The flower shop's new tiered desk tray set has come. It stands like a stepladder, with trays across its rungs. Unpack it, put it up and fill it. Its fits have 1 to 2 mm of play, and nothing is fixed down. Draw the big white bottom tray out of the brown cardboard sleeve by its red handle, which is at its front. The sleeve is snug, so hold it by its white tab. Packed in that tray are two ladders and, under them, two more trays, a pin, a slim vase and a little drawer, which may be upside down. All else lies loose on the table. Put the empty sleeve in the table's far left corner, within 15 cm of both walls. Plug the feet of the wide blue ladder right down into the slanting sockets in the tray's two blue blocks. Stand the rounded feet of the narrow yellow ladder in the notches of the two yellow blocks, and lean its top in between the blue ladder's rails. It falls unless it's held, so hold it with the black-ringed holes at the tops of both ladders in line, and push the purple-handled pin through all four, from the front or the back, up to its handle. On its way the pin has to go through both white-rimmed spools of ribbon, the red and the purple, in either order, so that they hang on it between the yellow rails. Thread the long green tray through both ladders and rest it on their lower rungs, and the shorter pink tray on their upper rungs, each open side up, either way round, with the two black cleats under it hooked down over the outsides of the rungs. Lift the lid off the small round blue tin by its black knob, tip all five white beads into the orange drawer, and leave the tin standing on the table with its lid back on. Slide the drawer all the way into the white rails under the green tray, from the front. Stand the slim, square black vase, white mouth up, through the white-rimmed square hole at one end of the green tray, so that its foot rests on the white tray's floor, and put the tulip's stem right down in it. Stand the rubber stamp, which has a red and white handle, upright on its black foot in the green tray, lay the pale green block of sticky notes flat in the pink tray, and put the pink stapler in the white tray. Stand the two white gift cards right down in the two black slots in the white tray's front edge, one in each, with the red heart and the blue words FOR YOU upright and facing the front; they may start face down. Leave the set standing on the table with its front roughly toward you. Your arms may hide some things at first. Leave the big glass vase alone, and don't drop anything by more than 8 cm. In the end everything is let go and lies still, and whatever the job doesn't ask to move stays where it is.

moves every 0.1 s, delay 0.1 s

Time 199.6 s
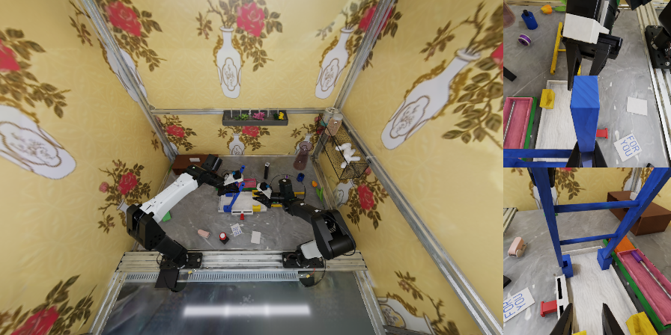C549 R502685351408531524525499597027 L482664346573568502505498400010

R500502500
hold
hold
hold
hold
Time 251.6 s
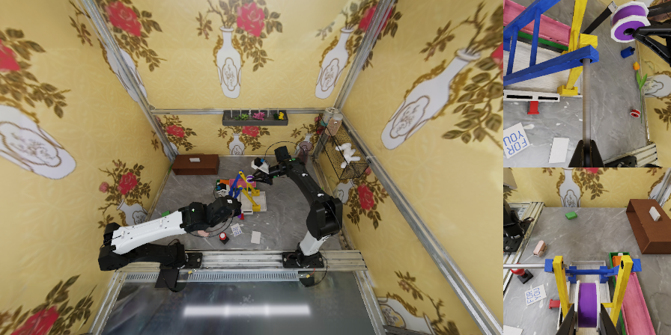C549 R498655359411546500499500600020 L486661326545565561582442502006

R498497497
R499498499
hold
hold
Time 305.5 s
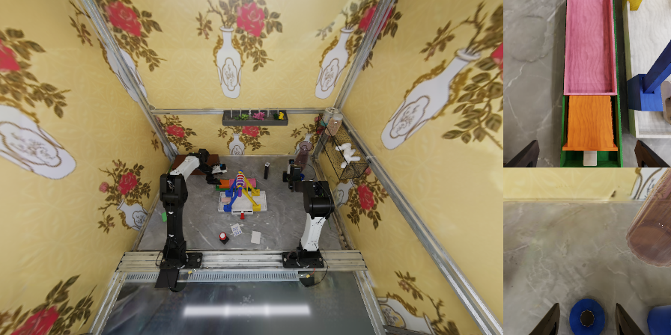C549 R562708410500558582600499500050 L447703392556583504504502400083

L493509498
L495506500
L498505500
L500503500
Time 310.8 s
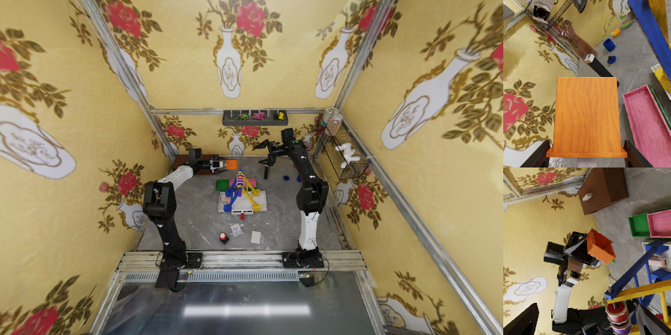C549 R502643391406532509527590465088 L465665395594520528506570429063

R479472484485492515500 L525427484526513481490
R485478487489493512500 L522434481524511483490
R490483490492494508500 L519442481521510486490
R494489492494496506500 L513457484515507490490
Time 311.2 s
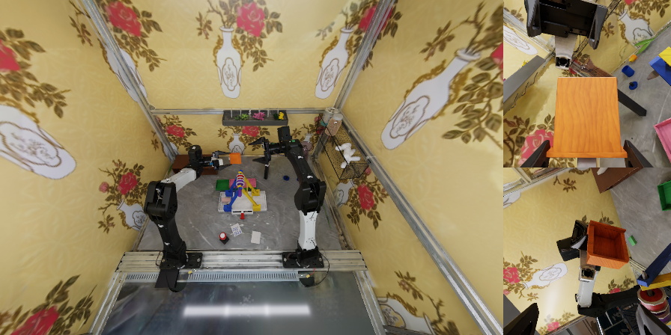C549 R497638389403523503520589458088 L470652393598502522511580441063

R496493493496496504500 L512465486512506492490
R497496493496497503500 L511473489510505493490
R497497493497497502500 L512478490508505493490
R497498493497497502500 L512481491507505493490
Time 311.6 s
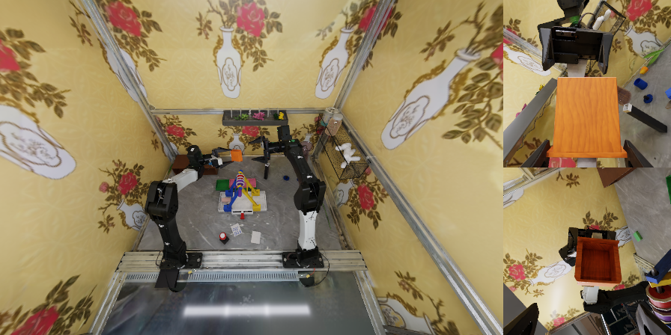C549 R497637389402521502519588457088 L473645391599494516513585449063

R498498493498497502500 L510481491507504494490
R498499494498498502500 L510479492507504494490
R499500496 L510478492507504494490
R500500497 L510479493506503495490
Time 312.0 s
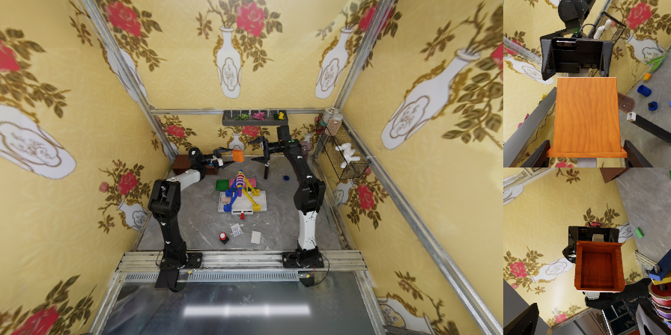C549 R496637388402520499518587455088 L475644390599490512515586452063

R500497497 L508481494505502496490
R501496498 L506481495505502496490
R501496498 L504483496504501497490
R501495498 L504485496503501497490
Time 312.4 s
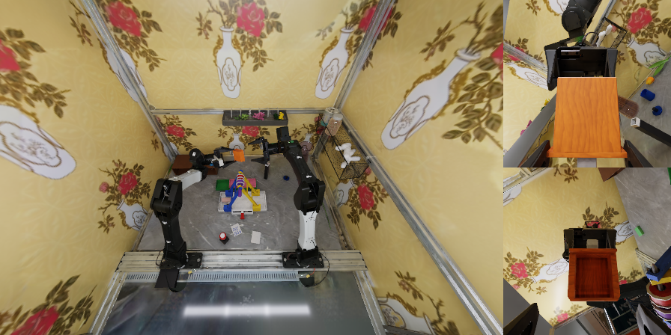C549 R496638388402520499518587454088 L476643390599488510516587454063

R501495497 L504486496502501498490
R501495497 L504487496502500498490
R501495498 L504488497
R500497499 L502491498
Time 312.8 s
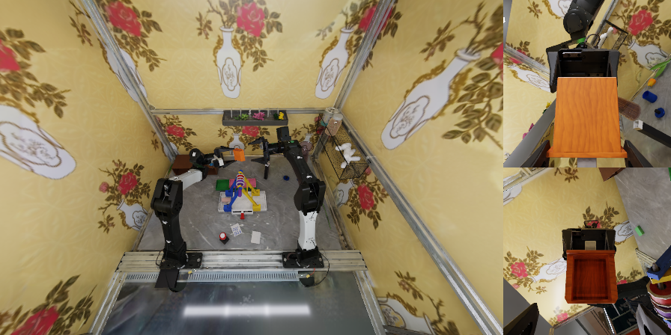C549 R496637387402520499518588455088 L477642389599487509516587454063

L500491499
L499492500
L499494500
L499494500
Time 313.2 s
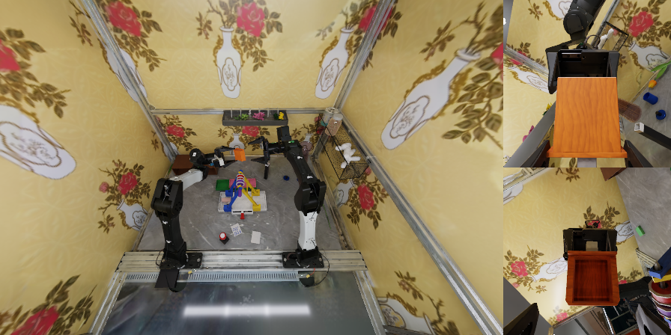C549 R496636387402519499518588455088 L477641389599486510517587454063

L499495499
L499495499
L499496498
L499497499
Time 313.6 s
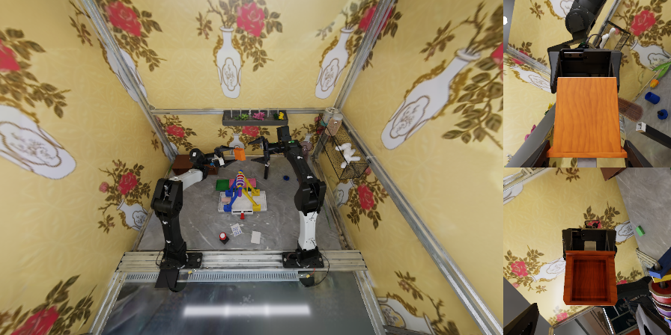C549 R496636387402519499518588455088 L477640389598486510517587455063

hold
hold
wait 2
R494500501501502499500
R488500501502503499500
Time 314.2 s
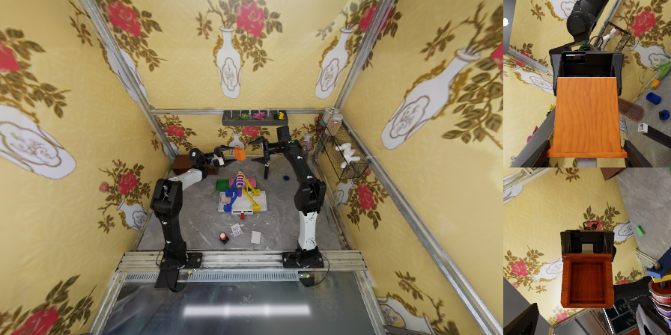C549 R496636387402519499518588455088 L477639389598486510517588455063

R483501500502504499500
R482499501503504499500
R488498504503504500500
R491498507503504500500
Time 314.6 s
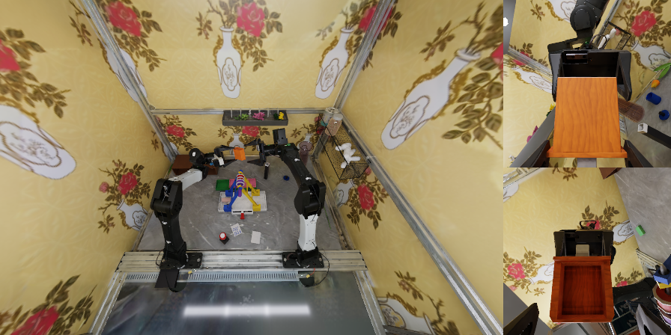C549 R490637385402520500518588455088 L477640389598486510517588455063

R493500508502503500500
R492500507502503499500
R493501505
R493502505
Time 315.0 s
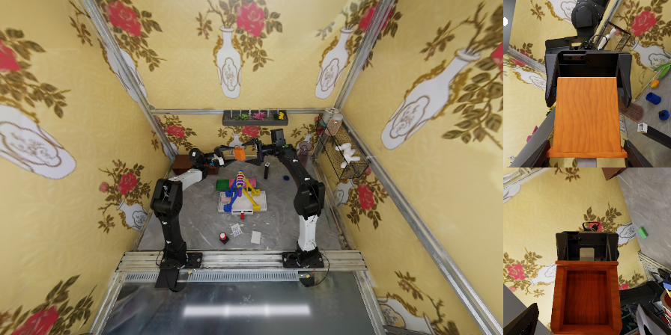C549 R487637385402520501517588456088 L477640389598486510517588455063

R493503505
R492505505
R494505505
R497503506
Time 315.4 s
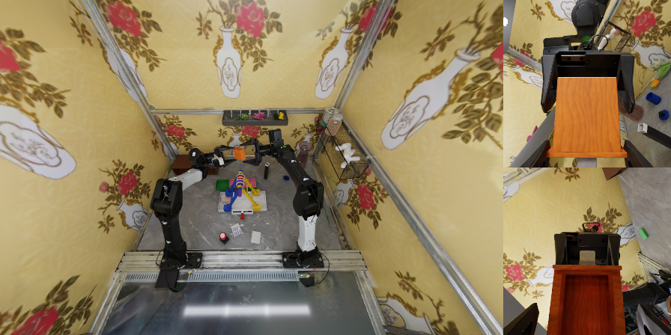C549 R485638385402520501518588456088 L477639389598486510517588455063

R500501506
R501502506501502500460
R501502506501501500460
R501502505501501499460
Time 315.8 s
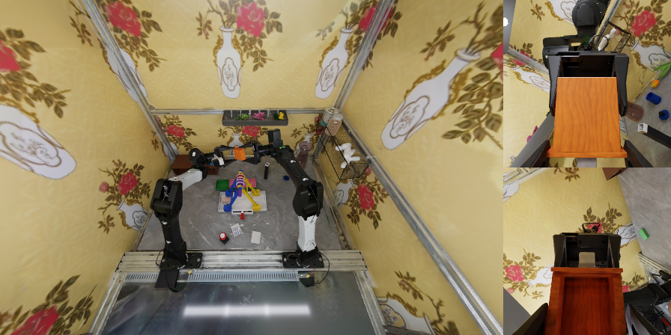C549 R485638385402520501517588456063 L477640389599486510517588455063

R501502505500501499460
R501502505500501499460
R501502505500501499460
R500503504
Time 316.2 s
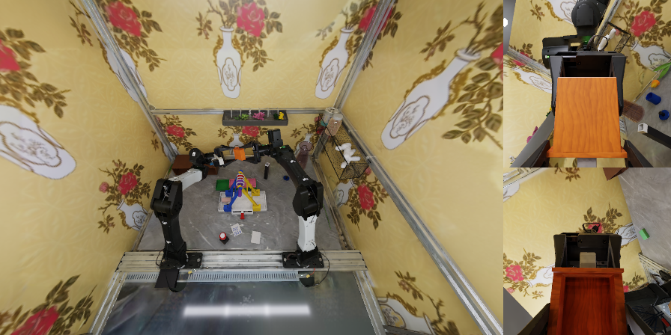C549 R485637385402520501517588456063 L477639389598486510517588456063

R499504504
R499504503 L500502500
R499504503
R500504503 L500502499
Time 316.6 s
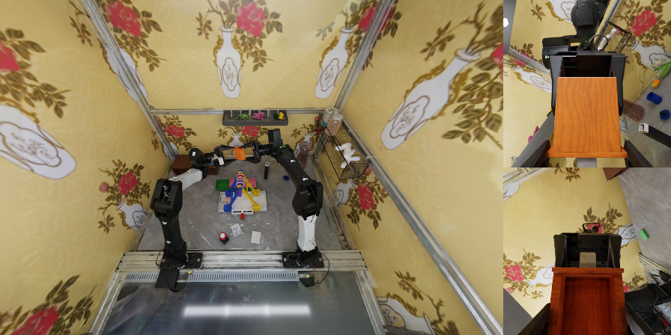C549 R484637385402520501518588456063 L477639389598486510517588456063

R500504502 L500502499
R500503502 L500502499
R499503501 L501502499
R499503501
R500503501
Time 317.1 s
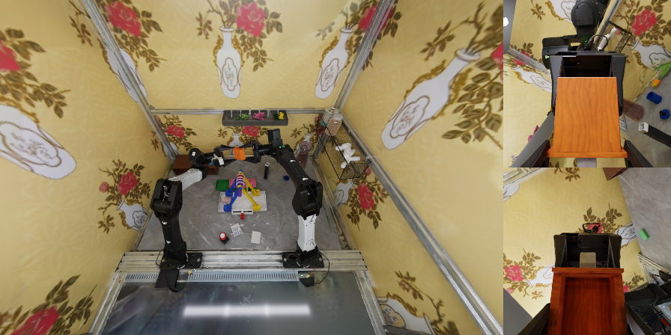C549 R484637386402520501518588456063 L477639389598486510518588455063

R500502501
R500502501
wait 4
L501500499500501500529
L501500499500501500529
L501500499500501500526
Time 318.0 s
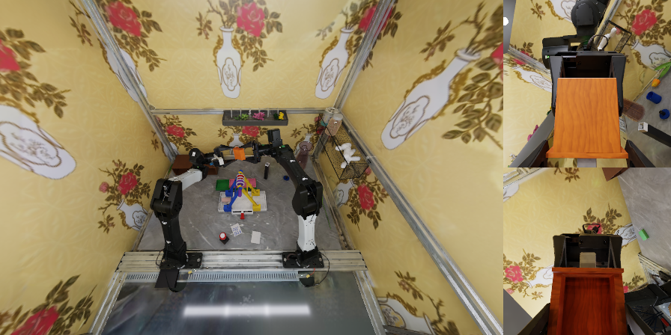C549 R484639387402521503518588456063 L477639389598485510518588456091

R500498497
R500496495
R500495495 L499501502
R500495495 L499501502
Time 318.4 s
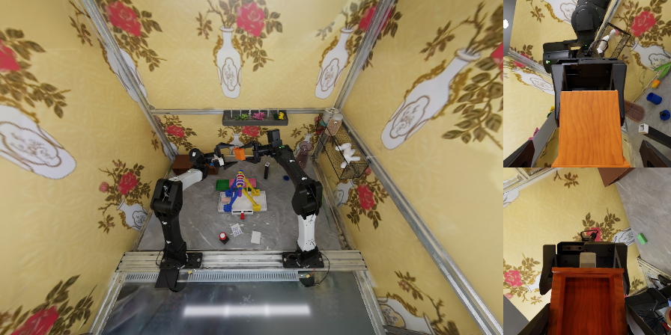C549 R484639387402522503518588456063 L477639388598485509517588456091

R500495495 L489501500
R500495495 L479501498500501500500
R500496496 L471506499500500500500
R500496497 L464510502499499501500
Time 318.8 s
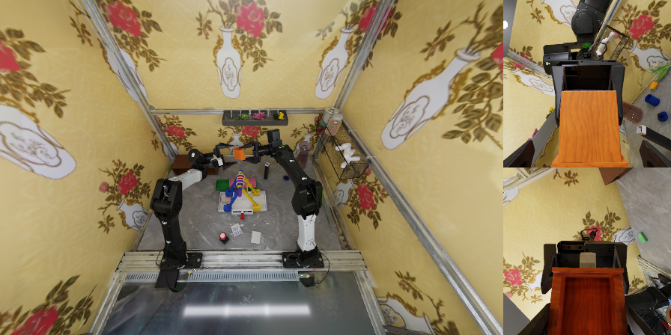C549 R484639387402521502518588456063 L474639387599485508517588456091

R510496497 L471518505495497503500
R518496497501499500490 L480523506491497504500
R524499494505499499490 L490531506486497507500
R527501492508498498490 L494532506484495509500
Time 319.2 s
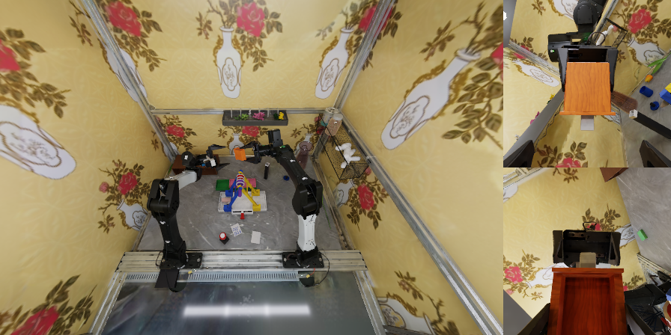C549 R487640387402521501518588456063 L466646390599489512516585449091

R525507484513495496490 L498532503482495511500
R522511476517492495490 L500533501482494512500
R522517468521490494490 L499537502480493514500
R524521464523489494490 L498541503479492515500
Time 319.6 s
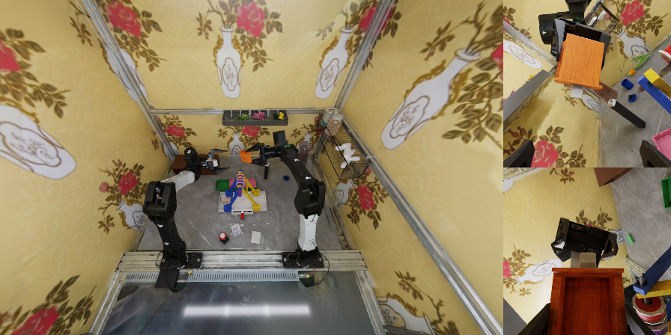C549 R494645384403525499524592469063 L466655390598502517510574434092

R526524463525489493490 L497539504479492516500
R526524464526488493490 L497536501481493517500
R526525465527487493490 L497535500481494517500
R526526466527487492490 L498538499480495517500
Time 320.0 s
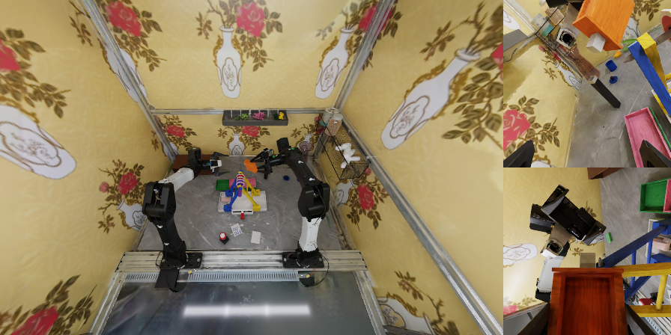C549 R501654375405531495531595493063 L465665392595521524506560420092

R527529466527488491490 L497542499479495518494
R527529465527488491490 L497547499478495518494
R520518474520491493490 L497537497483497514500
R520518475520490493490 L497535496483497513500
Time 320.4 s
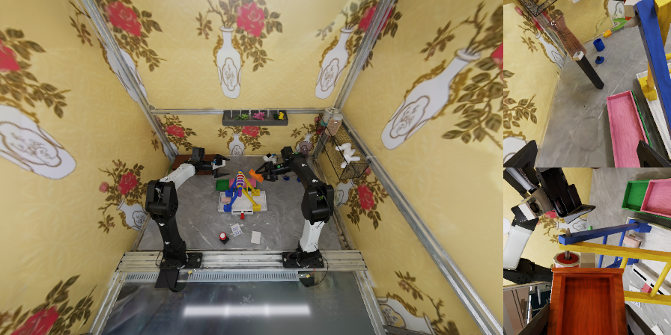C549 R508663366408538493536592518063 L464675393589540523503544410086

R521521474521490492490 L497534497483497514500
R518518477516492493490 L498526498487499511500
R520519476517491492490 L498529497486499512500
R521520475520490492490 L498532495484498513500
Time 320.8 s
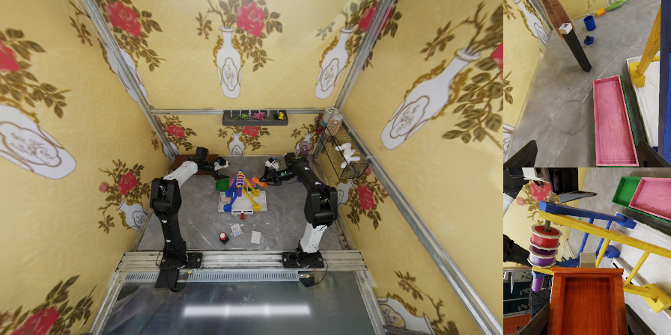C549 R513669362410543493538585537063 L463683393583552519503531405086

R518518477515492493490 L498526496487499510500
R520520475516492492490 L499529495485498511500
R521522475519490492490 L498531494483498512500
R518518478514492493490 L498524496487498510500
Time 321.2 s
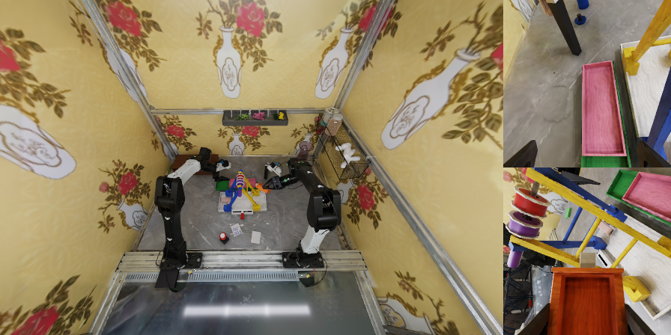C549 R518676355413549493538575553063 L463690393576563514503519402086

R520519479517491492490 L499526495486498510500
R521522477519490492490 L499526494485498510500
R518519478515492493490 L500520496488499508500
R519520478516491492490 L501519496490499506500
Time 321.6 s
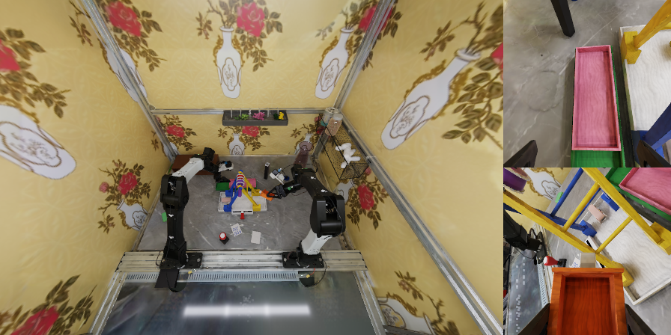C549 R524683348417555496537562569063 L463697393569572508504507400086

R520523478519490492490 L500516496492499505500
R518519480514492493490 L501511498494500504500
R520521478516491493490 L501512498496500502500
R520523478518489492490 L501515497497501501500
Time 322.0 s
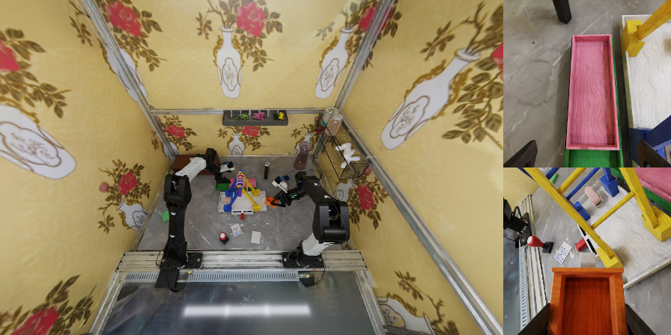C549 R529688344419559499535550579063 L463699393566575506505504400086

R517520478514491493490 L501514496497501500500
R518521477515490492490 L501518495496501500500
R520523476518489492490 L501522495496501500500
R517520478513491493490 L501520495496501500500
